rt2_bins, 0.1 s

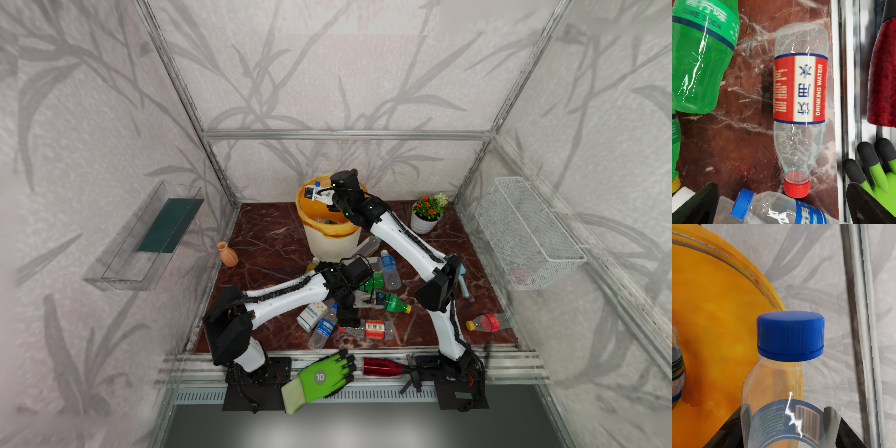R 486 64 340, 88 27 -39, 45 -18 88, 46. L 141 -6 121, -8 -36 -93, -100 6 6, 81. Camera -122 68 888, 64 -1 -77, -1 -100 1

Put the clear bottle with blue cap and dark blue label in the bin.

0 128 129 127 128 128 129 143 128 128 127 128 128 128 34
